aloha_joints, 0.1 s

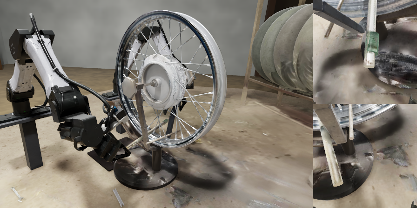R joints 1 139 94 -33 -53 -69, 473 -106 241, 12 81 -57, 98 -19 -6, 81. L joints 28 120 59 -22 54 112, 370 296 235, 45 -67 -60, -88 -22 -42, 82. Camera 947 -460 593, -64 70 -33, 73 68 3
[0.490, 2.093, 1.027, -0.380, 0.935, 1.956, 0.90, 0.014, 2.425, 1.644, -0.567, -0.933, -1.213, 0.89]

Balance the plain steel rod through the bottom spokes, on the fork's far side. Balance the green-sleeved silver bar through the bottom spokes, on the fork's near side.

[0.492, 2.077, 1.021, -0.365, 0.941, 1.944, 0.90, 0.013, 2.425, 1.644, -0.567, -0.936, -1.213, 0.90]
